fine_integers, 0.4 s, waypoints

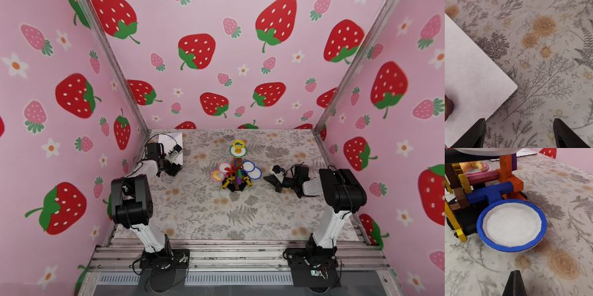R 361 -171 32, 42 82 -38, 89 -45 2, 0. L 427 316 77, 54 -29 -79, -60 -79 -12, 71. Camera -118 62 886, 63 0 -78, -1 -100 -1
36143,-17077,3233,-18805,-11722,-12800,0,42715,31593,7727,27154,-9669,9835,7074

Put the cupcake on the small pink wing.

36116,-17054,3217,-18781,-11733,-12790,0,46822,39350,8052,27453,-3579,14148,7084
